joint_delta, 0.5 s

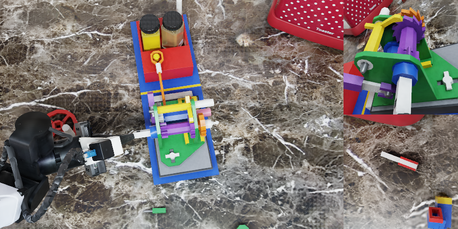R joints -30 99 73 -45 -15 -23, 358 -463 101, 41 6 -91, -7 -99 -9, 44. L joints -19 73 14 34 46 45, 237 92 110, 35 -89 -29, -89 -21 -41, 0. Camera 1 -2 853, 36 1 -93, 0 -100 -1

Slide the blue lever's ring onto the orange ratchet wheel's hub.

R476511525454585485501 L500500500500498500500
